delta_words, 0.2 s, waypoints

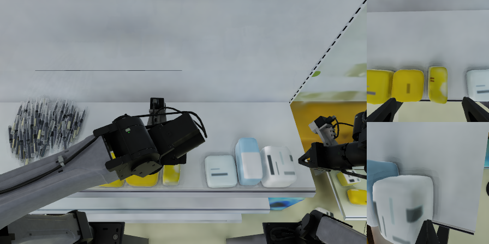R 354 620 216, -35 91 22, 93 36 -2, 0. L -60 520 222, -1 87 49, 100 1 0, 87. Camera 715, 0 87 49, 100 0 0

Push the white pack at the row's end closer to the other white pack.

R right 21 up 47 away 14 tipaway 6 cw 2 tipright 10 open 36 L right 0 tipaway 1 open 1
